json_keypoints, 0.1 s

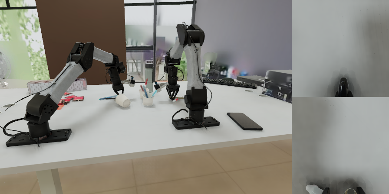R 332 -319 17, -4 -1 -100, 100 -7 -4, 32. L 424 -3 14, 2 -25 -97, -100 1 -2, 8. Camera -580 22 329, 94 -18 -31, -18 -98 0
{"right": {"points": [336.0, -317.4, 136.5, 306.0, -317.3, 17.5, 357.5, -320.8, 15.7]}, "left": {"points": [422.1, 26.6, 130.3, 410.3, -2.8, 13.7, 438.6, -3.0, 14.3]}}

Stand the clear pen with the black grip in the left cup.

{"right": {"points": [339.7, -317.5, 138.4, 313.4, -316.0, 18.6, 363.8, -320.0, 18.2]}, "left": {"points": [423.8, 30.4, 147.6, 417.1, -0.4, 31.3, 437.1, -0.7, 32.0]}}
